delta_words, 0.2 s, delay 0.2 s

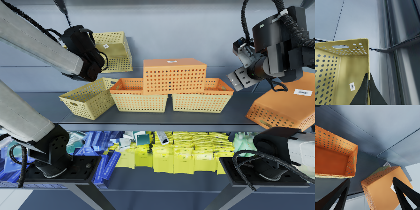R 343 123 390, 42 37 83, 77 -64 -10, 94. L -349 34 540, -65 -24 72, -4 -93 -35, 2. Camera 351, 0 56 83, 100 1 0

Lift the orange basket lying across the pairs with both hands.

R left 126 down 3 near 5 tipaway 11 ccw 38 tipright 27 L right 2 up 4 cw 1 close 2
